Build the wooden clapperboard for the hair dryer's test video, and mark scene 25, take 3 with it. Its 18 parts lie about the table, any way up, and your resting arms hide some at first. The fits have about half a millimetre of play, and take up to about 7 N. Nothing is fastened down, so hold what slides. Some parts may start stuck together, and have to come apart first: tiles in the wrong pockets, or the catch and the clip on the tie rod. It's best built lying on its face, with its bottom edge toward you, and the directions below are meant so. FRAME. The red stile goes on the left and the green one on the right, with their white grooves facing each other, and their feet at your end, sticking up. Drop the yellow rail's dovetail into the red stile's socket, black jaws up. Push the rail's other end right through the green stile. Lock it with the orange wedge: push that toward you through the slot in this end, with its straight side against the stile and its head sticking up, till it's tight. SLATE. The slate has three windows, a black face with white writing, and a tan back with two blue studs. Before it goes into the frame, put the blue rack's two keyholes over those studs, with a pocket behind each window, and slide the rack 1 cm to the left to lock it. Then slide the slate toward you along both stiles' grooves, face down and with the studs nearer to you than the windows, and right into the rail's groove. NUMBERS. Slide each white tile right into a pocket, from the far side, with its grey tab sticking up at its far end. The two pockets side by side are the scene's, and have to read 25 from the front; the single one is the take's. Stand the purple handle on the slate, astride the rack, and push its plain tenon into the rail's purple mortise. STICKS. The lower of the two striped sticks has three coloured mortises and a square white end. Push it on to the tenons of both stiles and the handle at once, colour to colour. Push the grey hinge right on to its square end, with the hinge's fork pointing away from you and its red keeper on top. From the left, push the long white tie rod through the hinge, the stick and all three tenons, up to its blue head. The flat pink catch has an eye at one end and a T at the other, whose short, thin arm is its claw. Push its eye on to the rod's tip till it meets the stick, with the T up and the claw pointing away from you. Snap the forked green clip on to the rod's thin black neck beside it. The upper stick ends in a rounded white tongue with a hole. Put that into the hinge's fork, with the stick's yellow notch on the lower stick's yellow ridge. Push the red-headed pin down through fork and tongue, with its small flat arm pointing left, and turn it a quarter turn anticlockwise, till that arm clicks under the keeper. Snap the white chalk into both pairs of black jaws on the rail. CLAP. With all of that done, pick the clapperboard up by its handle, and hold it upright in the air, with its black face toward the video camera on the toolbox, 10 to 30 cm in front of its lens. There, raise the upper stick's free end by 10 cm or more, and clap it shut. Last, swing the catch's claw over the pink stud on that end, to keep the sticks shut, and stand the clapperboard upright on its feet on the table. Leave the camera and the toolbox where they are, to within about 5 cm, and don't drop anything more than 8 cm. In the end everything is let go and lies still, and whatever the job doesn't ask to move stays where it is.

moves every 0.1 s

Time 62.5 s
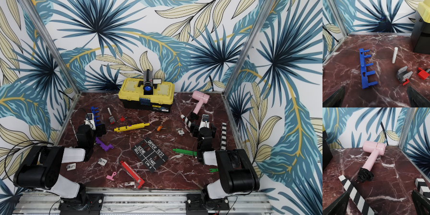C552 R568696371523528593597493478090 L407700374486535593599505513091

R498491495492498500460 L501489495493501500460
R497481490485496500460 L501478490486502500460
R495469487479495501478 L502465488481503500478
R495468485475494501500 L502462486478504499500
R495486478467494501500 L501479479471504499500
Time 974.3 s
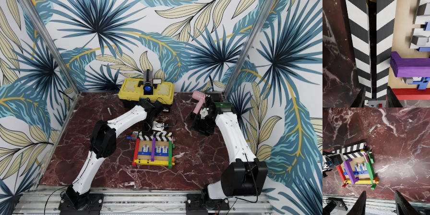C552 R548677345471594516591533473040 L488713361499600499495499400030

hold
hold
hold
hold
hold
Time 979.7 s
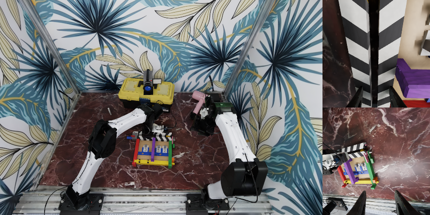C552 R548677345471594516591533473040 L488719361501600502495502400038

L500509498498501501517
L500509497498501501517
L500508495496501501509
L500507490495501501500
L500502490495501501500
L500498490495501501500
L499489490495501501500
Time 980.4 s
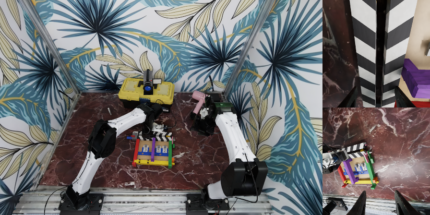C552 R548677345471594516591533473040 L488719363501600504496504400054

L500481491495501501500
L500472492496501501500
L499467494497501501500
L496477493496501502500
L494485492496501503500
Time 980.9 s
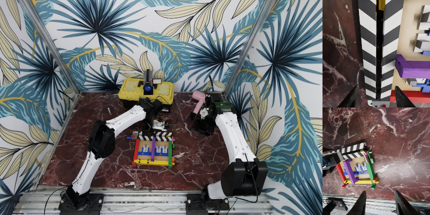C552 R548677345471594516591533473040 L489711363503600503495504400054

L494492492496501503500
L495494493497501503500
L497494495497501502500
L497494495498501502500
L498495496
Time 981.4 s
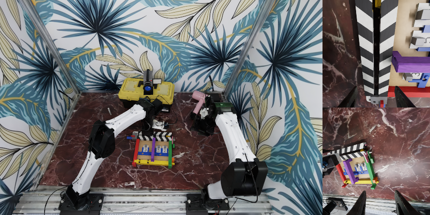C552 R548677345471594516591533473040 L488710362501600502495502400054

L498499496
L499499498
hold
hold
hold
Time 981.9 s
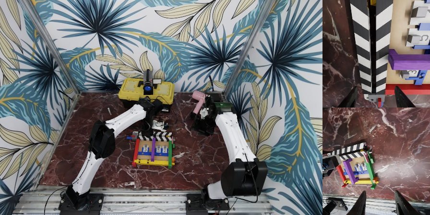C552 R548677345471594516591533473040 L488709361500600500495500400054

hold
hold
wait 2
L500503501500500499521
L500506501500500500521
L500509501500500500512
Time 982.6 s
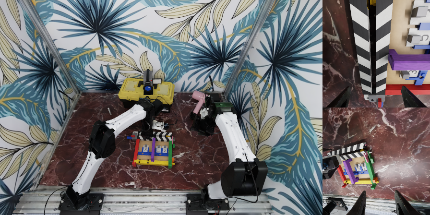C552 R548677345471594516591533473040 L488710361500600500495500400075

L499512500
L498514499
L498513498
L498510499
L498507500
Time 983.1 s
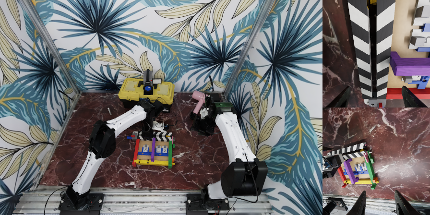C552 R548677345471594516591533473040 L488712361500600500495501400075

L498506499
L497506498
L497506498
L497505498
L499502500
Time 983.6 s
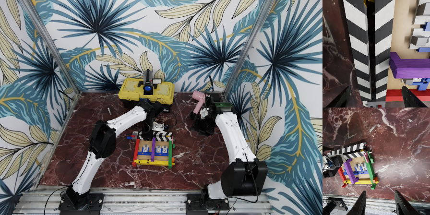C552 R548677345471594516591533473040 L488714360500600500494500400075

hold
hold
hold
L500505500
L500511501
L500511501
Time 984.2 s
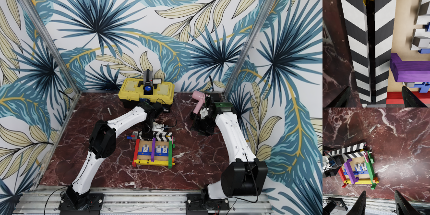C552 R548677345471594516591533473040 L488715360500600500494500400076

L501511501
L501511501
L501512501
L501509501
L501508501
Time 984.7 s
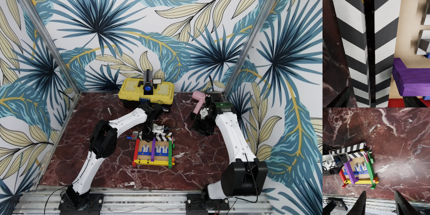C552 R548677345471594516591533473040 L488719360500600500494500400076

L501509501
L500510501
L500509501
L500507500
L500504500
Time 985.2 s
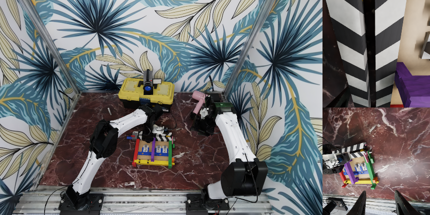C552 R548677345471594516591533473040 L488721360500600500494500400076

L500503500
L500502500
L500502500
L500502500
hold
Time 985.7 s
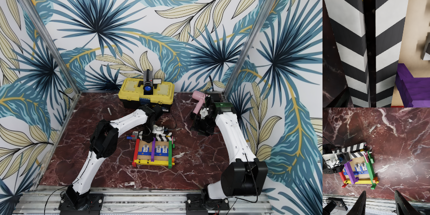C552 R548677345471594516591533473040 L488722360500600500494500400076

hold
hold
hold
hold
L500499501500500499463
L500499501500500499463
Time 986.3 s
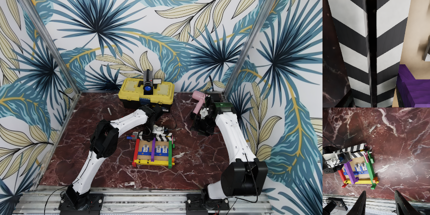C552 R548677345471594516591533473040 L488722361500600500494500400051

L501499500500500499479
L500499499500500500495
L500499499500500500495
L500499499500500500495
L500499500500500500505
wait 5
L500499500500500500517
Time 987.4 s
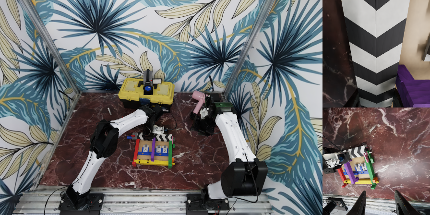C552 R548677345471594516591533473040 L488722361500600500494500400046

L500498500500500500517
L500497500500500500511
L500496500
L500491500
L500486500
